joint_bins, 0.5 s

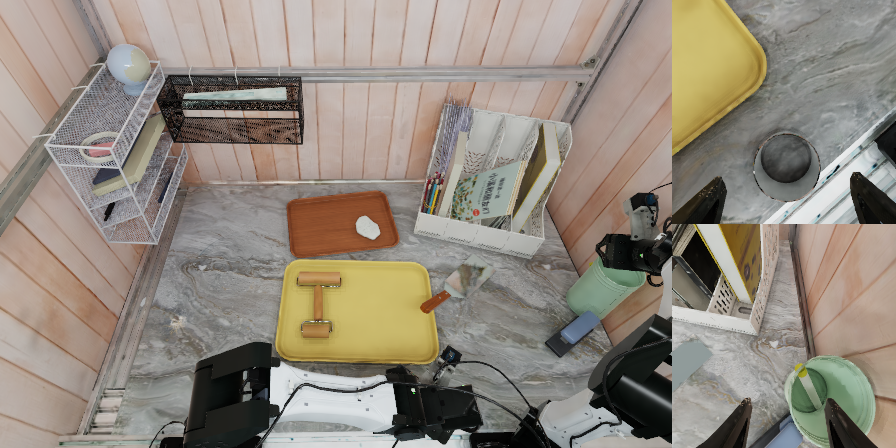R joints -43 87 78 -43 -21 -29, 337 -527 222, 66 -11 -75, -12 -99 4, 53. L joints -87 108 76 -36 -22 -43, 87 -115 84, 38 -33 -86, -64 -77 1, 89. Camera -120 62 880, 63 -1 -78, -1 -100 0

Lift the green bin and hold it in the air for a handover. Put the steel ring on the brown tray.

128 129 125 132 128 127 145 128 128 128 128 128 128 253
